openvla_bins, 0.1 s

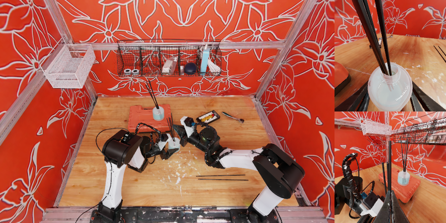R 37 75 825, -78 -45 44, 63 -59 50, 2. L 35 181 945, 90 -20 40, 42 69 -59, 68. Camera 877, 0 -65 -76

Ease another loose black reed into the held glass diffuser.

128 129 130 128 129 127 0 128 128 128 128 128 128 163
